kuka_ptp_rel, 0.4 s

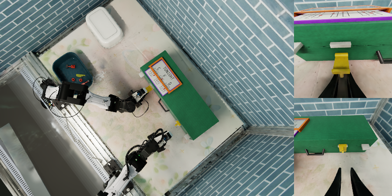R joints 8 72 27 12 9 6, 357 -285 115, 85 -5 -53, -6 -100 0, 21. L joints -50 131 69 30 -42 -21, 423 -29 28, 92 -6 -40, -7 -100 -2, 20. Camera 307 -181 1269, 8 10 -99, 77 -64 0

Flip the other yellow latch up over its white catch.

R: GRIP(20.3)
L: PTP_REL {A1 -0.03, A2 -0.06, A3 -0.14, A4 0.04, A5 -0.02, A6 -0.02}
L: GRIP(19.6)
